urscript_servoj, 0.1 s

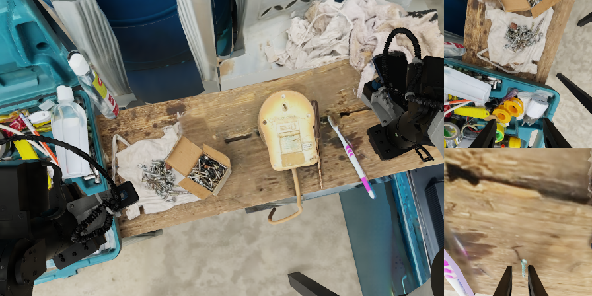R joints -21 115 78 -54 0 -32, 335 -382 13, -1 1 -100, 19 -98 -1, 17. L joints -10 87 81 -69 7 64, 310 172 176, 22 -16 -96, -95 -27 -17, 50. Camera 245 -28 818, 19 -4 -98, -22 -98 0
servoj([-0.3749, 2.0045, 1.3644, -0.9433, 0.0002, -0.5614]) # right
rq_move(208) # right
servoj([-0.1801, 1.5270, 1.4126, -1.2054, 0.1240, 1.1198]) # left
rq_move(119) # left

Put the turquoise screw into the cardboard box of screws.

rq_move(231) # right
